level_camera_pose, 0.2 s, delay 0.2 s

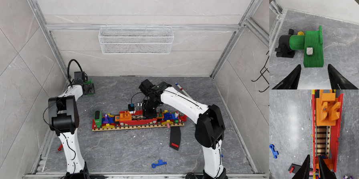R 63 756 430, -27 96 -3, -7 1 100, 20. L -314 811 665, -6 80 60, 98 -6 18, 64. Camera 888, 1 77 64, 100 -1 0
R516689357473596497493501600020 L421703416494580560598494518064

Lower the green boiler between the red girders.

R516689357473596497493501600021 L421707420494580560598494519064
